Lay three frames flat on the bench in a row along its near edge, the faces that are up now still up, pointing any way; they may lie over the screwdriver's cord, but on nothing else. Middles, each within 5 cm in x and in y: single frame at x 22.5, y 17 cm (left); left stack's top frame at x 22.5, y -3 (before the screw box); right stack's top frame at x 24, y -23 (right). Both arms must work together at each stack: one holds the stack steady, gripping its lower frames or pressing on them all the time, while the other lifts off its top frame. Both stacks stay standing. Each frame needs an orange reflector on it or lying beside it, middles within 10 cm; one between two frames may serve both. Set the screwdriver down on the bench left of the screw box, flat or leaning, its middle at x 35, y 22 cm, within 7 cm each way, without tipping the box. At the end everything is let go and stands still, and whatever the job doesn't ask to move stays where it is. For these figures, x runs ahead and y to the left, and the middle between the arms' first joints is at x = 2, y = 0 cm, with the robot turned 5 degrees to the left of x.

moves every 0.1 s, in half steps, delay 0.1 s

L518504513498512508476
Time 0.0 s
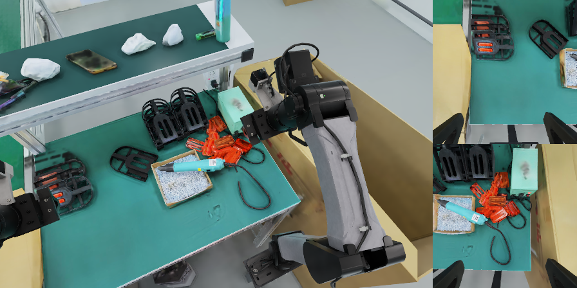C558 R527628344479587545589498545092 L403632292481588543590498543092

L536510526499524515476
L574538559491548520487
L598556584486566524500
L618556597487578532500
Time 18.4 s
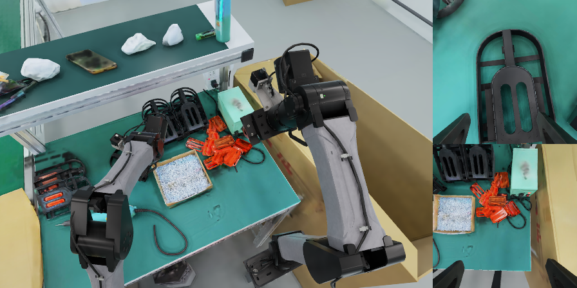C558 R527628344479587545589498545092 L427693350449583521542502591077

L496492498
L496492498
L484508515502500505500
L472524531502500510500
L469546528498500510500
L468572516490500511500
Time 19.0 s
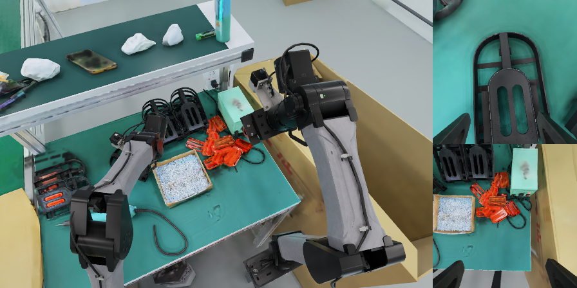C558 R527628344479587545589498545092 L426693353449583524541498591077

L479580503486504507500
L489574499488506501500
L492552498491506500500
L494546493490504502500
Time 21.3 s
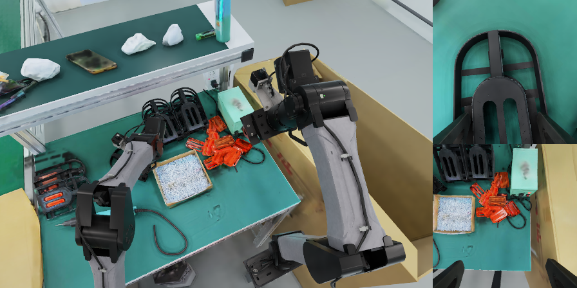C558 R527628344479587545589498545092 L425700356449583524542500591077

L492532483486502502460
L492532483486502502460
L493532481486502502460
L493532481486500502460
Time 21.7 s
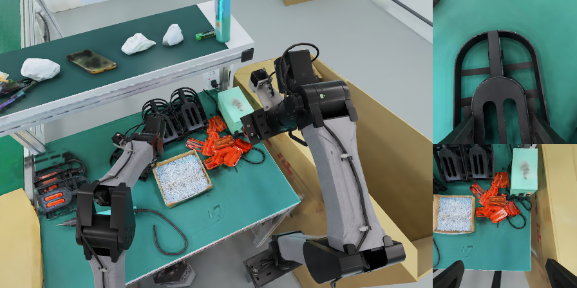C558 R527628344479587545589498545092 L425699356449583524543500590061

L493532481486500502460
L482488483492500503490
L470442484499500502490
L454428465
L440416450504500502490
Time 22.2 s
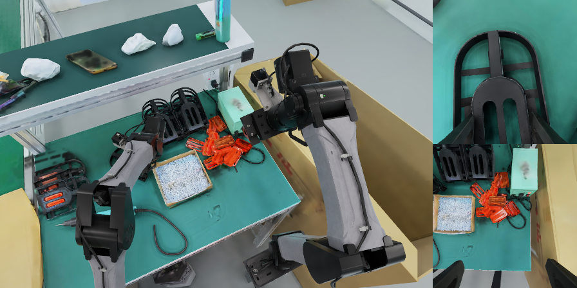C558 R527628344479587545589498545092 L423698355450583523543501590061

L445418448
L461432457
L481458480
L493480488
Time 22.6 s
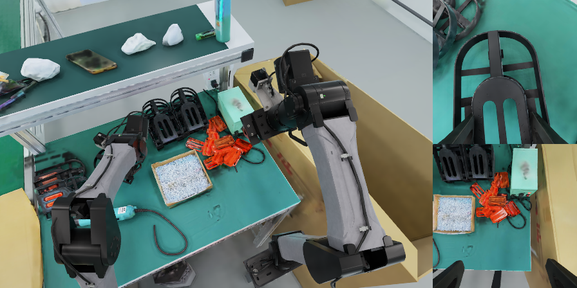C558 R527628344479587545589498545092 L416689349449583524542500591061

L501494489498502499490
L507498490498500499490
L504498491
L502496490
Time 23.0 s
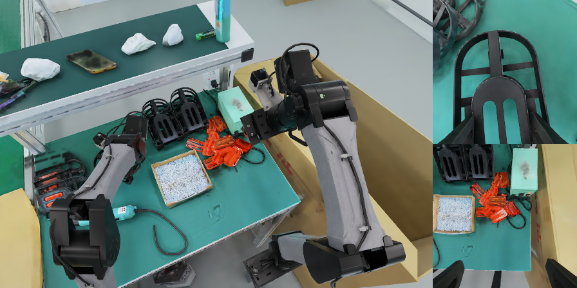C558 R527628344479587545589498545092 L417689349450583524543500590061

L501496489
L501496489
L501496489
L499496488
L499496488
L500496491
L501496489
L498496490
L500496491
L500496491
L500496491
L494484475502508501490
L487472461505516503490
L487452421510532502490
L487424405518544504490
L500422387522552504490
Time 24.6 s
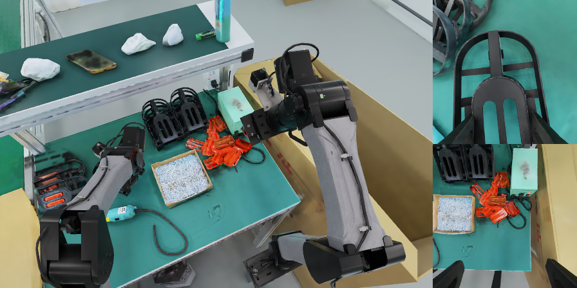C558 R527628344479587545589498545092 L417689333453585525553505585060

L516434386524558505490
L547466387520564505490
L567488386516568503490
L574504376509566504490
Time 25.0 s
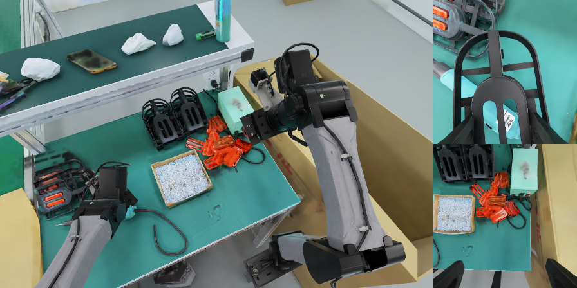C558 R527628344479587545589498545092 L421683309461582541573500568060

L578514362504566502490
L573520364503564504490
L568532360498564504490
L547554400500542504490
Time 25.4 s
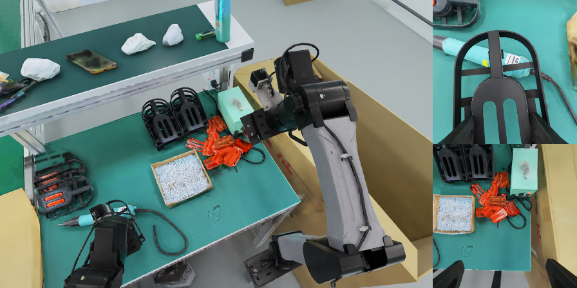C558 R527628344479587545589498545092 L435683287476578557591497542060

L525572439502518505490
L508584468495504506490
L497578483493496506490
L492546503503492504490
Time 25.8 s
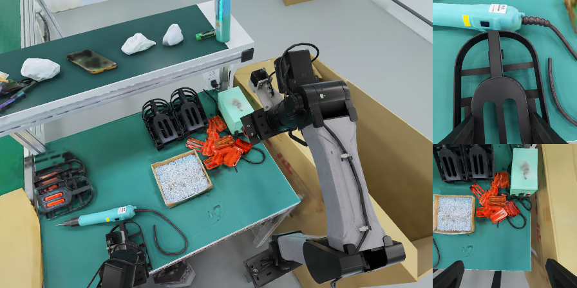C558 R527628344479587545589498545092 L439697276481581555595502531060

L496524518511494501490
L497510521513494501490
L498510519511496501490
L499508511507496499519
